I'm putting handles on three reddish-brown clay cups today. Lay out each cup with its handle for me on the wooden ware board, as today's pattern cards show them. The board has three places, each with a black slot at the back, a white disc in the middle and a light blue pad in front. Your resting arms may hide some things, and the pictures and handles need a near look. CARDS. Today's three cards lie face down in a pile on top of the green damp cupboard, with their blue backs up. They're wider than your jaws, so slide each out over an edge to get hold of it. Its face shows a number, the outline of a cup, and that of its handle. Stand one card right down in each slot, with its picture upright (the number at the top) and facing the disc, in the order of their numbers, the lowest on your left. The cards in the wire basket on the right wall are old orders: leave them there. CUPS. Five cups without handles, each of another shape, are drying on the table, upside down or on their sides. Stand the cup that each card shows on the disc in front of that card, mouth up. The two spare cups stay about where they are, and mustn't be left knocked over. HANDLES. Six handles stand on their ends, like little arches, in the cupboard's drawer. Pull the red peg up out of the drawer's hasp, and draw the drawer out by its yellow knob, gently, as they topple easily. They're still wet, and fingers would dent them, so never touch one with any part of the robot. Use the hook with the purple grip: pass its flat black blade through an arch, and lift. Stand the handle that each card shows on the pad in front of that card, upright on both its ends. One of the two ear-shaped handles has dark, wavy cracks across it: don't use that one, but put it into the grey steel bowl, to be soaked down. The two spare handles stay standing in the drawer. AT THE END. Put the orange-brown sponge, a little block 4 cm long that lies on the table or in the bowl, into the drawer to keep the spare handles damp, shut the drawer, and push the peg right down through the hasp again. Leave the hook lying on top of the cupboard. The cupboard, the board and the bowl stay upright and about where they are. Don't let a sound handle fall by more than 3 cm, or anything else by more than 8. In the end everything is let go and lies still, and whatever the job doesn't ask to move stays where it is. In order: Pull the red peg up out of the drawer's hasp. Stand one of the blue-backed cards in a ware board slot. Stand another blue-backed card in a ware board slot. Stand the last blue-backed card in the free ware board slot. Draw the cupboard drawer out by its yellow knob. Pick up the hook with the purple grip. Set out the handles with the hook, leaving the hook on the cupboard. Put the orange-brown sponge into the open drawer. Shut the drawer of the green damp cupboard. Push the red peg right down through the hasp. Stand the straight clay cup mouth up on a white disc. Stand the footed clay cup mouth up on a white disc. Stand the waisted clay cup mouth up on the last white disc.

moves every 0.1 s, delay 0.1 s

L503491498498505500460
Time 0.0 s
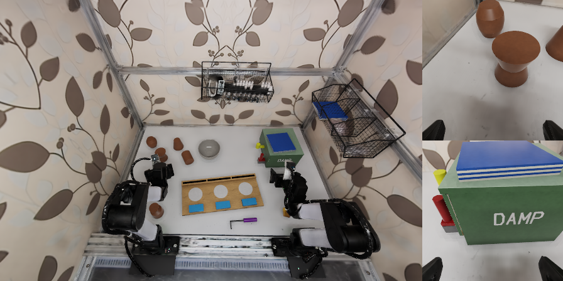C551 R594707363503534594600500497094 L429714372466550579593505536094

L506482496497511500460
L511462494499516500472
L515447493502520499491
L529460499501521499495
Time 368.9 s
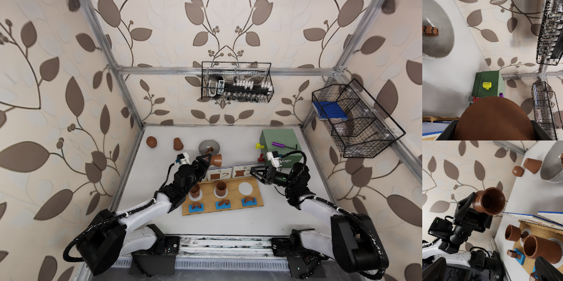C551 R546677345406504534516594531086 L501676359551521584524403509063

R498489500504499503500 L519488488507494475500
R500492500504499502500 L515490489506494478500
R500494499503499501500 L516494487505495478500
R500495499503499501500 L512490489506494478500
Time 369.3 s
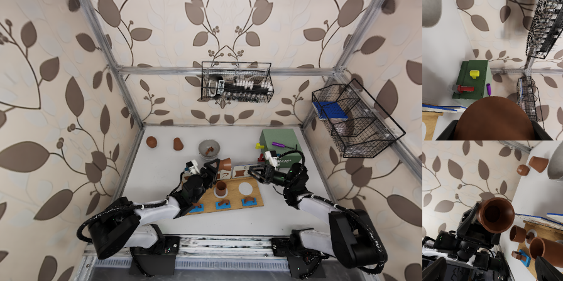C551 R545676345406502533513594532086 L511677354553510584507401507063

R500496499 L513493488506495479500
R500497499 L506493491505496484500
R500499499 L501490494504496487500
R500501498 L501488496504497489500
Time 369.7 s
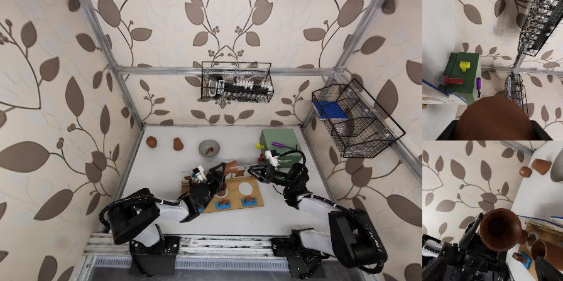C551 R545674345406500533512593534086 L517678350552500585493400505063

L504494495503498491500
L507497495502499494500
L506495496502499494500
L505491498502499494500
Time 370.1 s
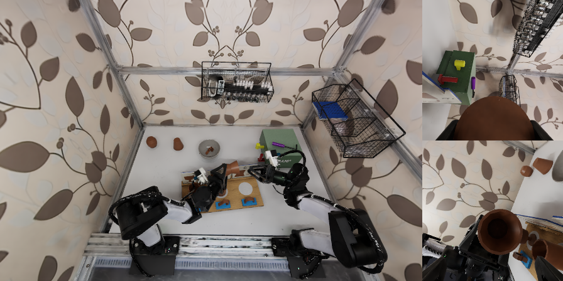C551 R544674345405500532512593535086 L519679349551497586487401504063

L505491499502499494500
L506492498502500494500
L505494498502500495500
L503494498502500496500
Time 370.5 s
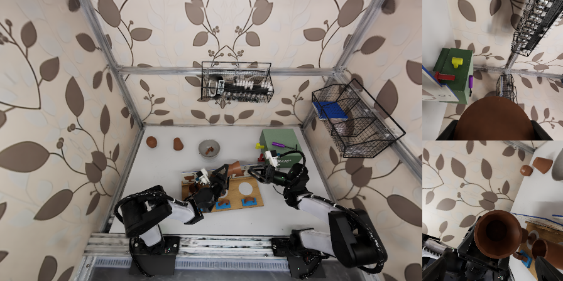C551 R544674345405500532512593534086 L522679348551495586484401504063

L500492500502499496500
L499491500502499497500
L499492500502499497500
L500494500502499498500
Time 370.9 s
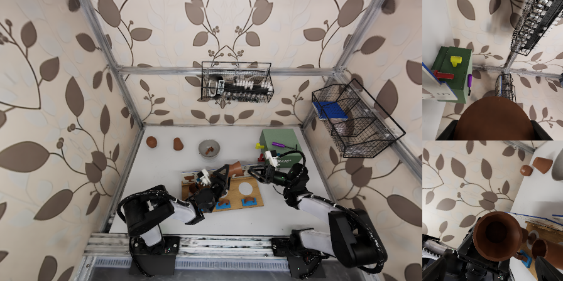C551 R544674345405500532512593534086 L522678348551494586483402503063

L500495500
L500497500
hold
hold
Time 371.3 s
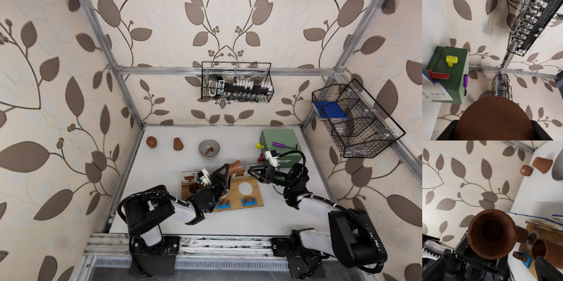C551 R544674345405500532512593534086 L522677348550492586480402502063

hold
hold
hold
R494497507499501499500
